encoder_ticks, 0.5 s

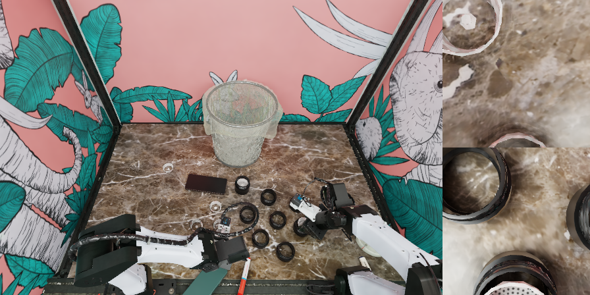R joints 9 64 29 -35 -16 -39, 212 -227 51, 29 32 -90, 76 -65 1, 43. L joints -79 86 38 -29 -21 -56, 125 69 23, 39 -12 -91, -29 -96 0, 43. Camera -141 64 890, 64 0 -77, 1 -100 0
2148,2772,2375,1651,1869,1604,43,1153,3021,2476,1720,1811,1416,43

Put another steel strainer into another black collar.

2148,2769,2375,1651,1871,1605,0,1151,2992,2548,1621,1811,1435,0
